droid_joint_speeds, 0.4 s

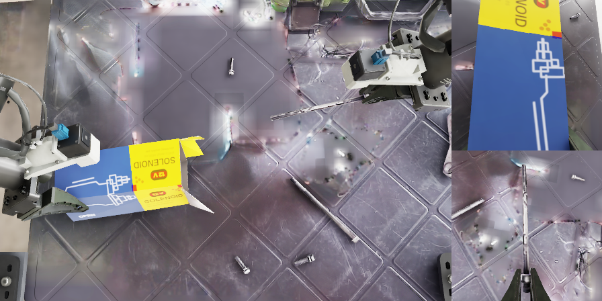R joints 21 93 56 -44 -34 -77, 245 -196 78, -8 57 -82, 98 18 3, 11. L joints -28 70 27 -33 40 45, 123 202 51, -14 -65 -75, -96 -10 27, 57. Camera 1 -3 710, 25 1 -97, -1 -100 -1

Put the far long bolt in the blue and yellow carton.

[0.27, -0.36, 0.05, -0.21, 0.13, 0.40, 1.00, 0.09, 0.10, -0.02, 0.09, 0.19, 0.15, 0.43]
